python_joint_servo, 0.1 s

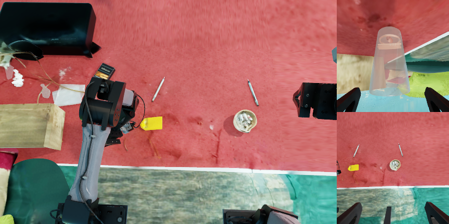R joints -14 76 99 -83 -6 -11, 276 -297 618, 50 -1 -86, -2 -100 -1, 92. L joints -9 163 93 -52 -38 45, 306 312 109, -33 68 -66, -91 -42 3, 92. Camera 50 21 1105, 35 1 -94, 4 -100 0
right.servo_j([-0.250, 1.321, 1.729, -1.451, -0.107, -0.191])
right.gripper.move(0.092)
left.servo_j([-0.152, 2.853, 1.621, -0.911, -0.656, 0.792])
left.gripper.move(0.092)

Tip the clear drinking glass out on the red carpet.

left.servo_j([-0.100, 2.884, 1.566, -0.754, -0.684, 0.858])
